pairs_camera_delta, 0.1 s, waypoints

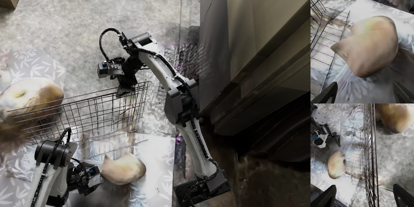R -156 -67 975, -59 58 56, -33 -81 49, 89. L -268 322 1117, 59 -4 81, 45 84 -30, 84. Camera 1273, 16 -37 -91

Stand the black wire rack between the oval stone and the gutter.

R: position x=+0 y=-1 z=+0 rotation rx=+0.0 ry=+0.1 rz=+0.3 grip=-1 | L: position x=+0 y=-3 z=-4 rotation rx=+1.5 ry=-0.4 rz=+0.0 grip=+1
